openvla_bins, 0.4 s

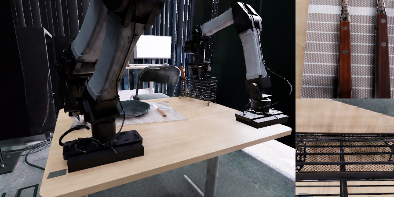R 283 -110 949, 0 98 21, 62 17 -77, 37. L -238 71 629, -15 67 73, 96 -7 27, 38. Camera 249, 0 -97 -24

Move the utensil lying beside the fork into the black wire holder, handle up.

128 127 128 128 128 128 97 129 137 130 128 128 128 101
